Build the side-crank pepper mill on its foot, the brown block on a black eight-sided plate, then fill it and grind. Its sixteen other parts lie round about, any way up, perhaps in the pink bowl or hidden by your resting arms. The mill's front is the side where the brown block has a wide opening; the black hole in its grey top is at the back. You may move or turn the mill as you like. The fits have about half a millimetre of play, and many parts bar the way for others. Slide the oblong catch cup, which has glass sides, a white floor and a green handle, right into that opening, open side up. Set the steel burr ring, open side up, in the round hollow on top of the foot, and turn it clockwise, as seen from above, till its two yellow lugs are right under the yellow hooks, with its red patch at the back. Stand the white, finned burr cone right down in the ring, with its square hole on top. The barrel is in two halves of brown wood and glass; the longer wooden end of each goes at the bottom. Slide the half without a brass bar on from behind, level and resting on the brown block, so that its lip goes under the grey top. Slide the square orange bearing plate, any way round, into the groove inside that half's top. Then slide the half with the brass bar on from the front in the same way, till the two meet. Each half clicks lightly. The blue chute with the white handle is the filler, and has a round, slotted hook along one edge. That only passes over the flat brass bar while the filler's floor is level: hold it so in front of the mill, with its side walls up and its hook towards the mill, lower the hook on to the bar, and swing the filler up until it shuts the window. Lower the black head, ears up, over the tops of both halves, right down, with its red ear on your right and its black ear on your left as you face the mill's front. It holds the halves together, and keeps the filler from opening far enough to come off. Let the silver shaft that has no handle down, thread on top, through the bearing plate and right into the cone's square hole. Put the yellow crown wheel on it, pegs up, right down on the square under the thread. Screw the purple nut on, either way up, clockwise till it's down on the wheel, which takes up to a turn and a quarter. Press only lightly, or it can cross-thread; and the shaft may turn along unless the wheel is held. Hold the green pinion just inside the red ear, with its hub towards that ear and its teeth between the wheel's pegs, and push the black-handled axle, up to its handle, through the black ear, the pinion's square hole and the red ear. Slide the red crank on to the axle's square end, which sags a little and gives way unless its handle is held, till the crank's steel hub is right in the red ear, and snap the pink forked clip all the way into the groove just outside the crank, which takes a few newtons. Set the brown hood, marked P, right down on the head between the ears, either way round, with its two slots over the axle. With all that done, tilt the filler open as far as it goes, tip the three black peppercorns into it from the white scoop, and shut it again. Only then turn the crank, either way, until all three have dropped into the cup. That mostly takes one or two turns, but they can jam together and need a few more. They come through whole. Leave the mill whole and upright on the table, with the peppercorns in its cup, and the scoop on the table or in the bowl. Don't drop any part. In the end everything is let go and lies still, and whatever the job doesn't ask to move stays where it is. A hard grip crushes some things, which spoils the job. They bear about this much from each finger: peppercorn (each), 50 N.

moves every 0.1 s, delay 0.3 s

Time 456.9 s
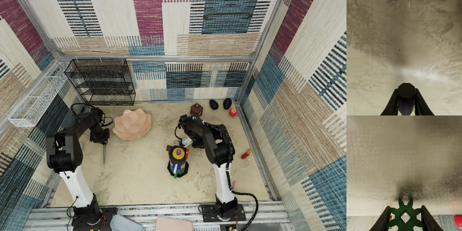C551 R544719375548588503498498600042 L391713378497600503598502522020

R499502499
R499502499
R499502499
R499502499
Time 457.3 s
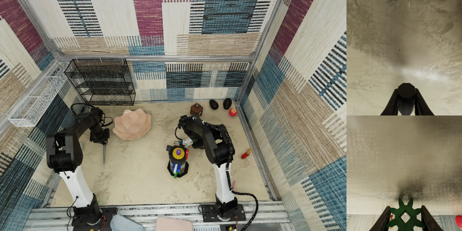C551 R544719374548588502498499600042 L391713378497600503598502522020

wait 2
R500501500500500500519
R500501500500500500519
R501500501500500501513
R501495505
R500493506503501507500
R500493506503500511500
